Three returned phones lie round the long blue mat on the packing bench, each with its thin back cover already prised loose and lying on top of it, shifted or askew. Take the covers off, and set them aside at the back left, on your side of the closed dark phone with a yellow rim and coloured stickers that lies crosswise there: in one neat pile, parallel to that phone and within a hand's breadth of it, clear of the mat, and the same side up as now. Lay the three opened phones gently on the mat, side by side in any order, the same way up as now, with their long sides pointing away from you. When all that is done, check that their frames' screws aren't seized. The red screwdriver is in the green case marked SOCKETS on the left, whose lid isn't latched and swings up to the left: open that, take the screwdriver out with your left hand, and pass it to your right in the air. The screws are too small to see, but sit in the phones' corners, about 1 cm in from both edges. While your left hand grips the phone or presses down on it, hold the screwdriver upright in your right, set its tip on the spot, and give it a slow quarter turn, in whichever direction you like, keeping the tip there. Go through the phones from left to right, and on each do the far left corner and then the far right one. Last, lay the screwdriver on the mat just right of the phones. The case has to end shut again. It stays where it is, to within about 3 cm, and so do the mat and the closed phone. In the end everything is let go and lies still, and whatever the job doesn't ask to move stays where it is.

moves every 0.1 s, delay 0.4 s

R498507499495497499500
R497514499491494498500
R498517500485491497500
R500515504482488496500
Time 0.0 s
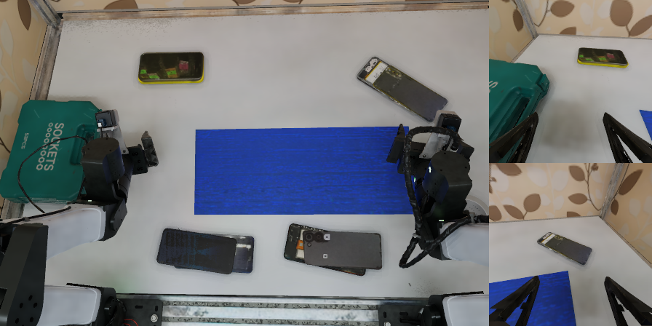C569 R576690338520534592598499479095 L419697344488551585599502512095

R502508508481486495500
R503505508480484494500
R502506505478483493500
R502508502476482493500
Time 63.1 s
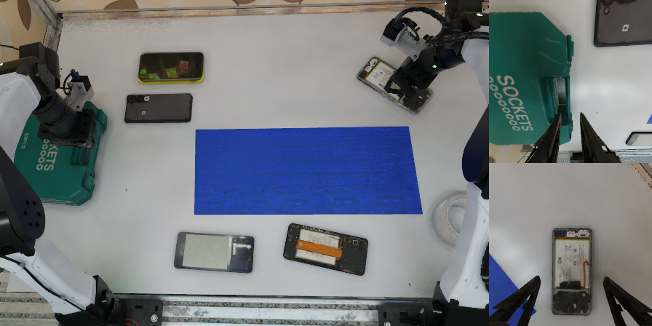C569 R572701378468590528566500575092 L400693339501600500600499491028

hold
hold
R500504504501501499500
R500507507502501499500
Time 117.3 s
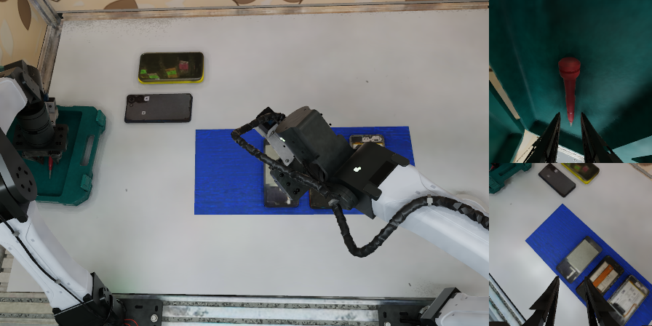C569 R502675317462583541574500568036 L372708337475595482596526508030

L500500500500500500492
L500499500500500500494
L500499500500500500495
L500499500500500500495
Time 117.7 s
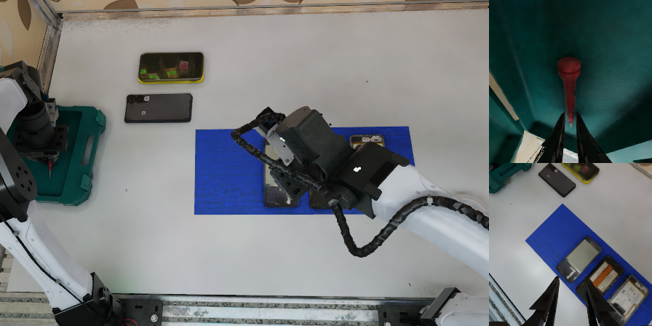C569 R502675317462583541574500568036 L372708337476595482596526508016

L500499500500500500495
L500499500500500500505
hold
hold
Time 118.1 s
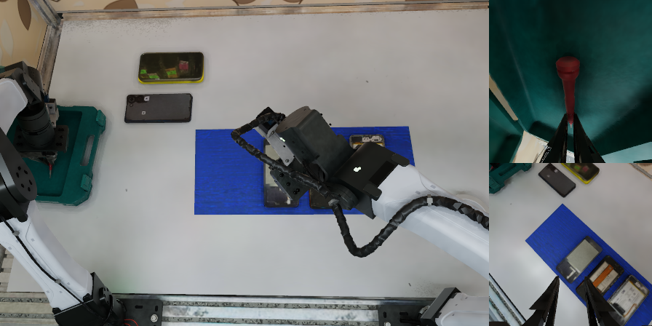C569 R502675317462583541574500568036 L372709336476595481596526507010

hold
R497501497495501502500 L503494498499500499500
R495502495489503503500 L505488496497499499500
R486500496481508506500 L510476494496499498500
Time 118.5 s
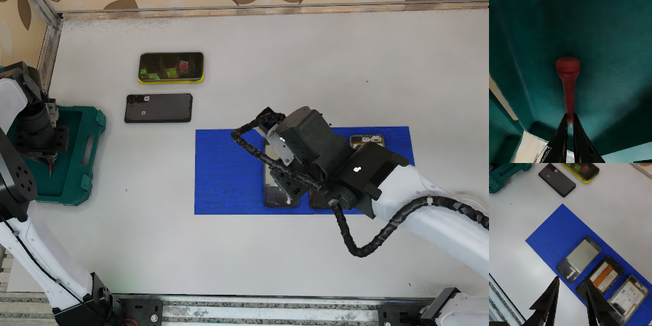C569 R502675317462583541574500568036 L372709336476595481596526507010

R480499497473512509500 L515465494495498498500
R476496500467516512500 L522449513505503501500
R477495502464519513500 L529437530515509504500
R478495501461520514500 L548432531525519506500
R478495499460520514500 L560428527531525507500
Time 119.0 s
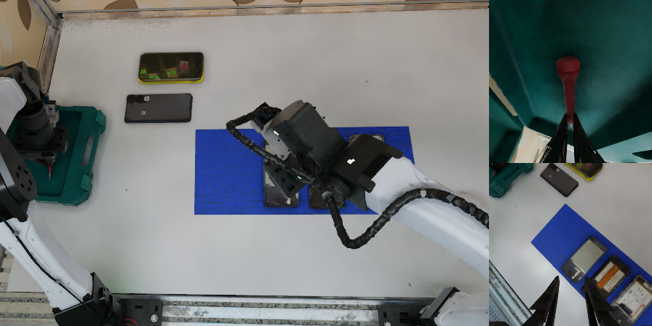C569 R498674318460585535576509565036 L373707334477595477597525507010

R479495498459520515500 L567439515533530507500
R479494498459520515500 L567452511533531506500
R478493499458520515500 L563466510533532506500
R476491501459520515500 L561471511534532507500
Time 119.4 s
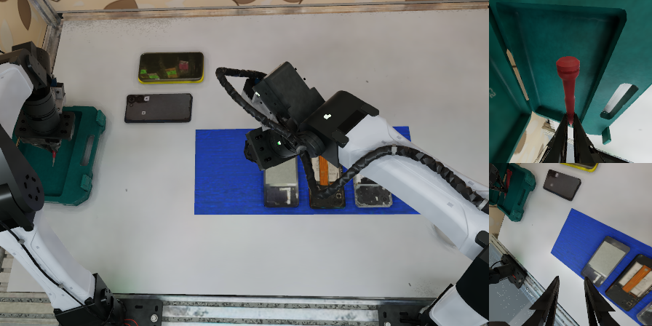C569 R489670323452586517582537543036 L383694339472596489596528498010

R475491503460519515500 L561472512536532507500
R476491504461519515500 L562470512537531506500
R478492505464517514500 L563470510537530505500
R479492507468515512500 L565471508536529504500
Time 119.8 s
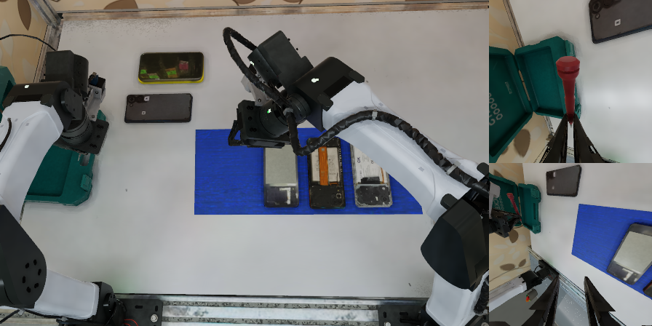C569 R482668326440580499579560509036 L405683335471593522590535474010

R480493508475512510500 L564473505533526503500
R481493508480509509500 L562474504530522501500
R486495506485506507500 L553475505525517499500
R489497505490504505500 L546476504521513497500
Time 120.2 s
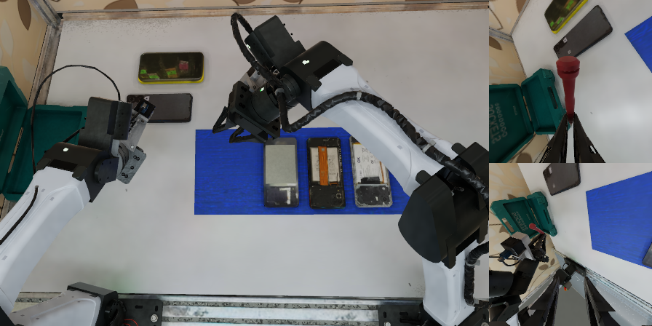C569 R475666329428568487568567472036 L425682330480582554575548455010

R494499503494502504500 L534476506516508496500
R497500502496501503500 L526477506513505495500
R498501501497500502500 L517478507511502495500
R499502501 L512480507510501494500
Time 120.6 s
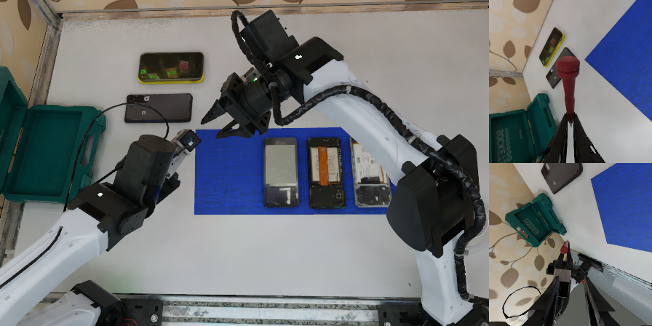C569 R470664332422560483560565454036 L442683326493570571559560446010

R499502501 L509482507509500494500
R499503500 L509483507508500494500
R499503500 L509483506508500494500
R500502501 L509483506507501494500
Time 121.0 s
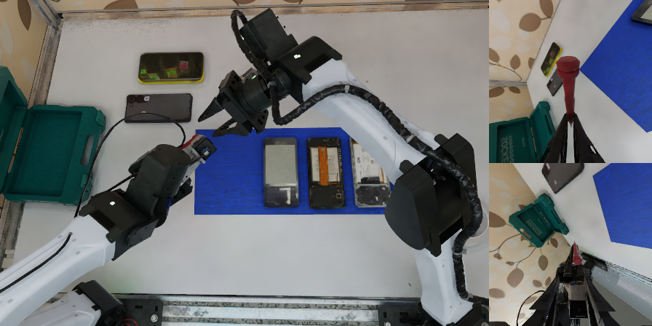C569 R469664332421558483558565451036 L448681325497566575555564446010

L507485506507500494500
L505487505505500495500
L503491503504500497500
L502496501
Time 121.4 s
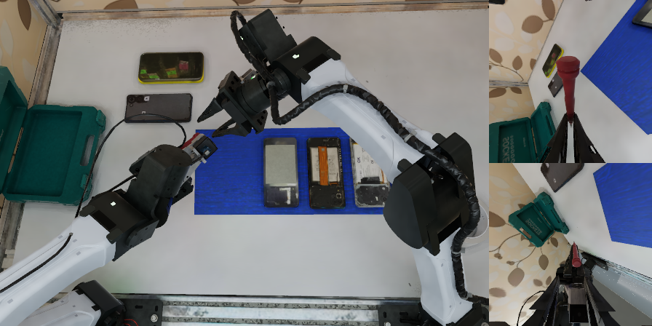C569 R468664332420557482558565450036 L449681326498565576555565447010

hold
hold
hold
hold
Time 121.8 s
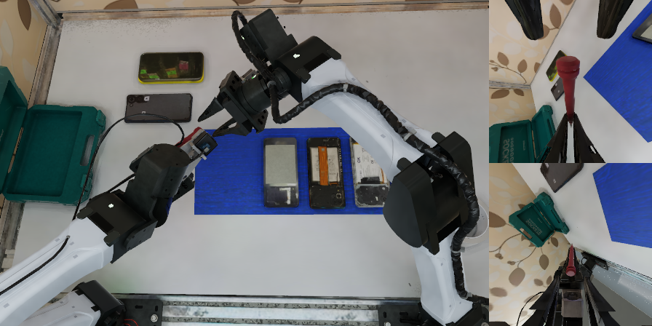C569 R469664332420557481558565450036 L450677327501561579558565450010

R493503499
R486505498
R477511497
R470516495501499500500
R470518493
R474517493501500499500
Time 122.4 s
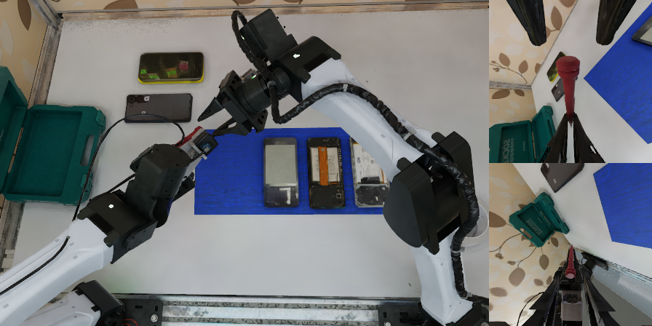C569 R468665333420557482557565450036 L451677327501560580558565451010

R485510498
R493505502
R498503503
R499504502
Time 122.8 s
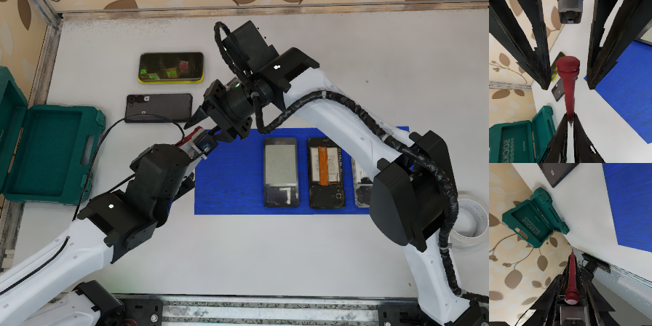C569 R460670331420556479558565451036 L451677327501560580558565451010

R499504502
R500504502
R500504501
R500503500
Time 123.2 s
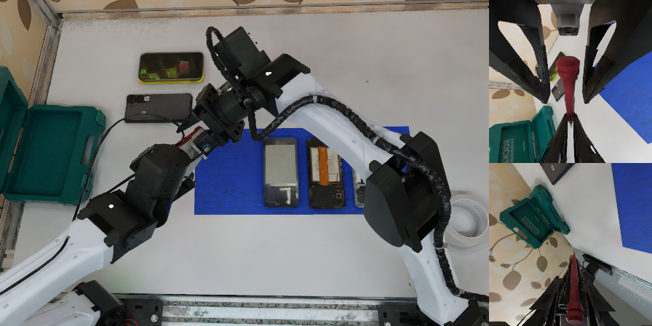C569 R458670330419555479558566451036 L451677327501560580558565451010

R499503499
R499502498
R499502498
R500501498
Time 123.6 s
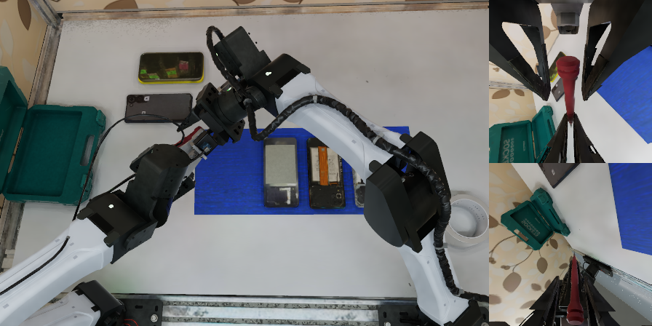C569 R458671331420557481558565451036 L451677327501560580558565451010

hold
hold
hold
hold
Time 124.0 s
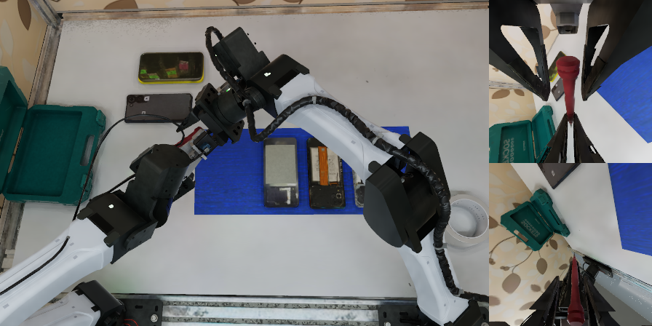C569 R457671331420557481558565451036 L451677327501560580558565450010

hold
hold
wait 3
R501500500
R501501499
